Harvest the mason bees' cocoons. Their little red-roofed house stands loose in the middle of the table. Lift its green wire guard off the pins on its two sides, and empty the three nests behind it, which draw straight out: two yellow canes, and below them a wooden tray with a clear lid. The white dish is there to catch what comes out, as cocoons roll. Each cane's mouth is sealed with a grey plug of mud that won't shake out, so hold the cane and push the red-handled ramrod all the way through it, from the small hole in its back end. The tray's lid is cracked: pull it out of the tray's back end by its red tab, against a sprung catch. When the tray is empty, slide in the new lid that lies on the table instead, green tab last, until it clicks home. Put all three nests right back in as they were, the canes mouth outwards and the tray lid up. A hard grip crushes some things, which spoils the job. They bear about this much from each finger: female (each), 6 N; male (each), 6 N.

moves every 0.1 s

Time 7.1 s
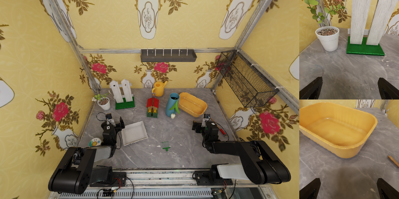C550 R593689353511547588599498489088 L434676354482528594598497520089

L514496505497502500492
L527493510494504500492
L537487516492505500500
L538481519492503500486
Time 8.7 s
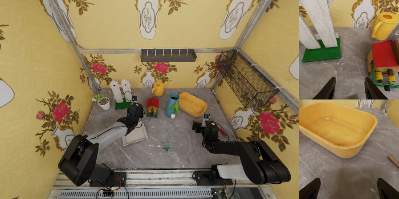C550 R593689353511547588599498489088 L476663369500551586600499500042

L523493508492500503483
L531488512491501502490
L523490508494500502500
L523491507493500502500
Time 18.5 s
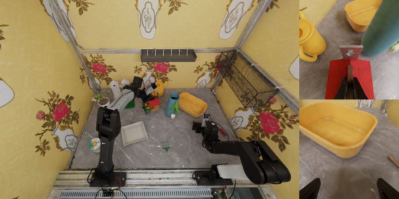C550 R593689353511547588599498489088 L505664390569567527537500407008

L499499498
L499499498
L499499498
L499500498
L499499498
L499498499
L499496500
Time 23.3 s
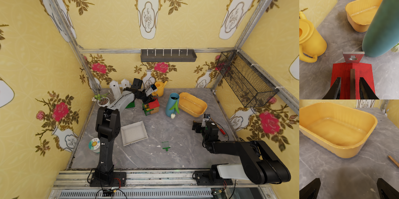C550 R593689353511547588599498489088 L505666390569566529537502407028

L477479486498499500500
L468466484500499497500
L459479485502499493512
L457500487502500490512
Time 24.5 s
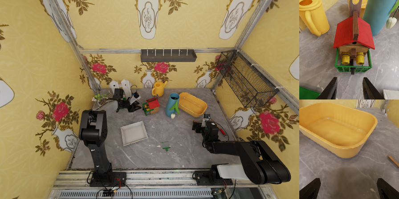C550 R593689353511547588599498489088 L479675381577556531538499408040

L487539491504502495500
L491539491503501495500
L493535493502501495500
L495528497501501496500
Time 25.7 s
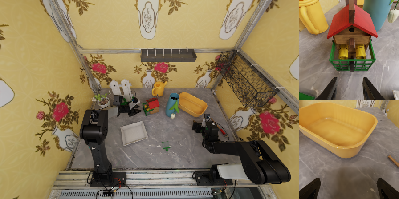C550 R593689353511547588599498489088 L479684379581549534537504407040

L504517499495499500500
L501517500496499500500
L501516499496499500500
L501517499496499500500
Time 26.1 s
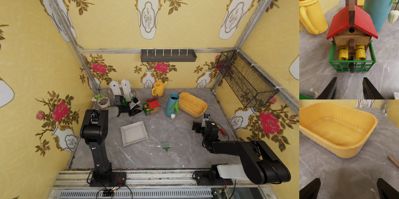C550 R593689353511547588599498489088 L479684380581548534537504407040

L501517498495499500500
L501516498496499500500
L501511498497500501500
L500506498
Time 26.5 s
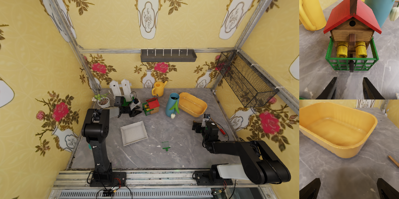C550 R593689353511547588599498489088 L480687380581549533537501407040

L499503498
L499502499
L499502499
L499502498
L499502498
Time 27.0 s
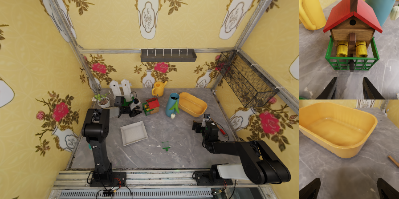C550 R593689353511547587599498489088 L480688380580550533538501407040

hold
hold
hold
hold
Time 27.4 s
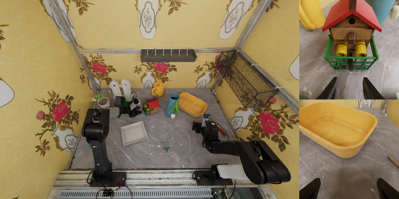C550 R593689353511547587599498489088 L480688379580550533537501407040

hold
L502502502
L505504504500501499500
L508504506
L510501507
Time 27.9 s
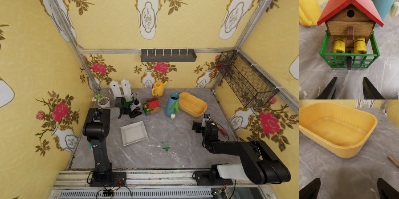C550 R593689353511547587599498489088 L480691378580551531537498407040

L510494509
L510489511504500499500
L510488512504499499500
L511489512504499499500
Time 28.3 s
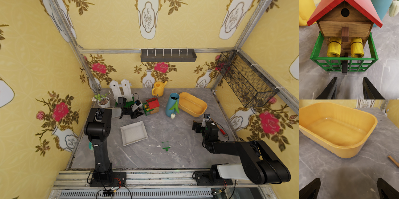C550 R593689353511547587599498489088 L483692378581551529536497407040

L509489511504499499500
L506489511504499499500
L503490511504499499500
L501490511504499499500
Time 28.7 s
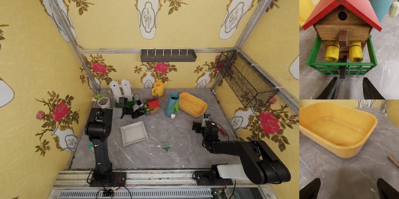C550 R593689353511547587599498489088 L484692378581551529536498407040

L502490511504499499500
L502490511504499499500
L501491510503499499500
L501494506
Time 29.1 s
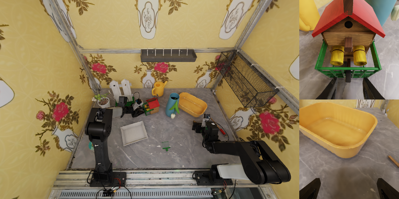C550 R593689353511547587599498489088 L485690380581550532536500407040

L501498502
hold
hold
hold
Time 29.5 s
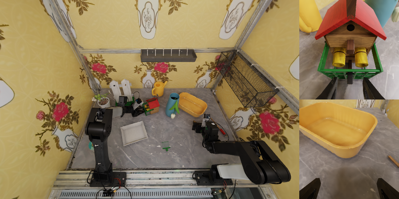C550 R593689353511547587599498489088 L485689381581550532537500407040

L500501499500500500461
L500500500500500500461
L500500500500500500482
L500501499500500500495
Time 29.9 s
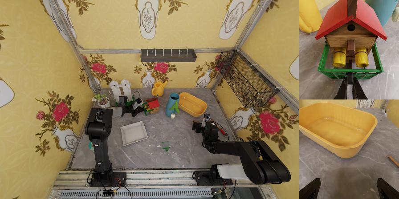C550 R593689353511547587599498489088 L485689381581550532537500407007

L500501499500501500495
L500501499500501500495
L500496499
L500492499
L500488499
L500484499
L500484499
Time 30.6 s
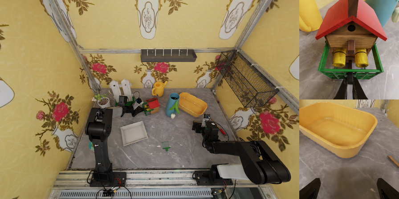C550 R593689353511547587599498489088 L485689381581550531537499407007

L500485499
L497486499
L494486499502500500494
L495486499
L497486498
L497486498
L497486498
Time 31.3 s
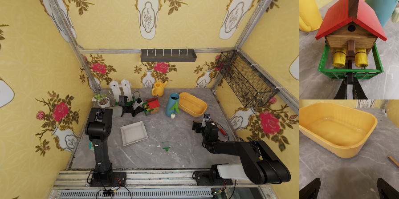C550 R593689353511547587599498489088 L485689381581550531537499407007

L497486498
L498486498
L498487499
L498490500
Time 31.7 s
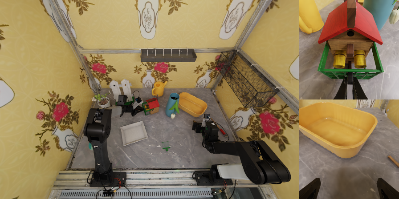C550 R593689353511547587599498489088 L484687380580551531537499407007

L499496501
L501501500
L501502500
L501502500
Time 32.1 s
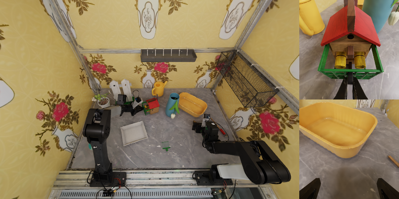C550 R593689353511547587599498489088 L484685380580550532536501407007

L501502500
L501503501
L501503501
L500502501
L500502501
L500502501
L500503501
L500503500
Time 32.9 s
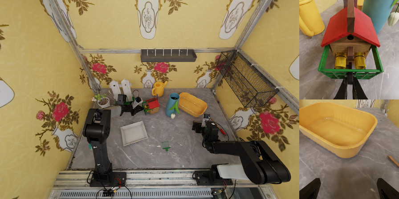C550 R593689353511547587599498489088 L484685380581550532536501407007

L500503500
L500503500
L500503500
L500503500
L500503500
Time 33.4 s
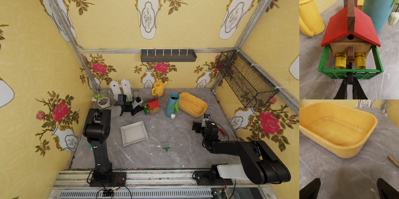C550 R593689353511547587599498489088 L484685380581550532536501407007

hold
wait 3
L496500498
L493500497
L489500495
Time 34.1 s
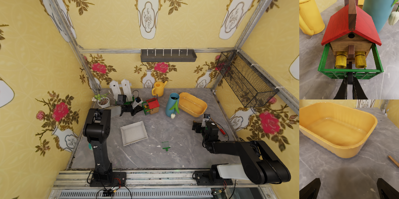C550 R593689353511547587599498489088 L483685380581549532536500407007

L487501493
L486501492499499500494
L485502491
L487501492
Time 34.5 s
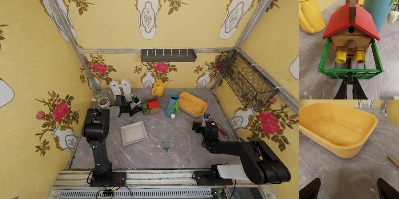C550 R593689353511547587599498489088 L481686379582548531536499407007

L488499492
L488498492
L487497492
L490496493
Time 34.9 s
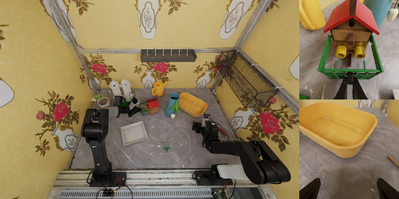C550 R593689353511547587599498489088 L478687379582549531537499407007

L493495494
L496494494
L499494493
L499494493
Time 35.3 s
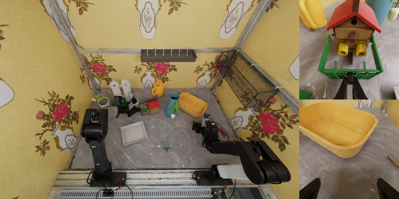C550 R593689353511547587599498489088 L477687379581549532537499407007

L499494493
L499494494
L499495497
L499497499
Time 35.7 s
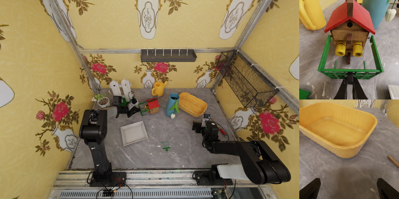C550 R593689353511547587599498489088 L477685377581549532537500407007

hold
L499502500
L499502500
L499502500
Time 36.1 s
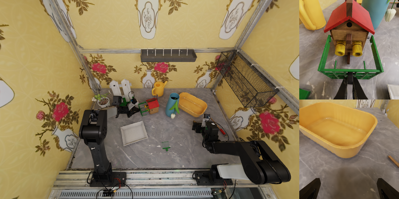C550 R593689353511547587599498489088 L477685377581549532537499407007

hold
hold
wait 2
L488499497500498500494
L476498492
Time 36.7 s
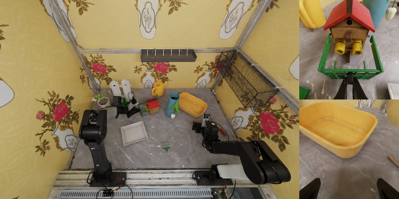C550 R593689353511547587599498489088 L475686376580550532538499407007

L466488484500490502494
L464477478500484503494
L468470473499481505494
L470467479499478506494
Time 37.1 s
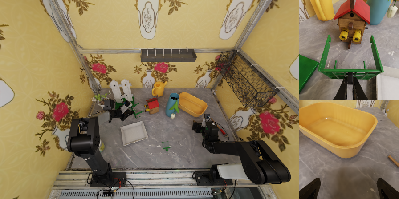C550 R593689353511547587599498489088 L464679368573553544551501414007

L467474481496477506494
L465485478492475505494
L474497484491481503494
L473501482489481503494
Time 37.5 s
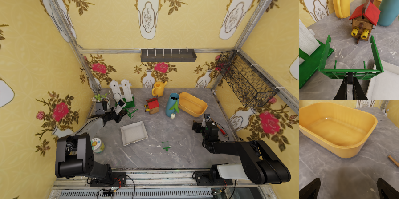C550 R593689353511547587599498489088 L455671362559557557568504426007

L470502480488480503494
L474503482490483502494
L471501480491483502494
L469503479490482502494
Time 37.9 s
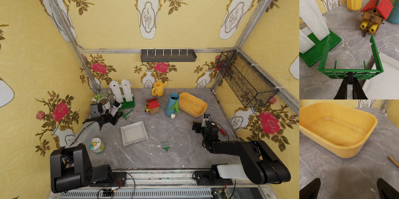C550 R593689353511547587599498489088 L446669357546563562579502439007

L474506481490484501494
L471506481490483501494
L468508480490482501494
L470510482490484501494
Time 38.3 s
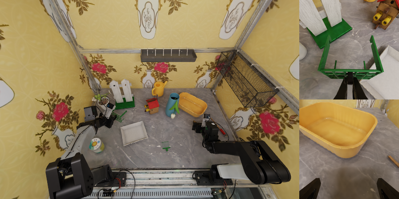C550 R593689353511547587599498489088 L436669351534568565588501453007

L467511482491483500494
L465512482491483500494
L466513483492484500494
L464514486493484499494
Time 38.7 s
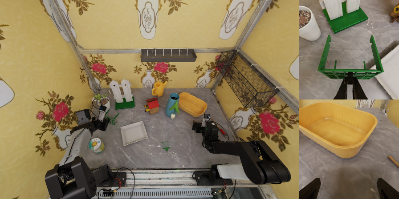C550 R593689353511547587599498489088 L425671346522573565595499469007

L463516490495485499494
L460517491496485498494
L460521499499486498494
L460523508502488498494
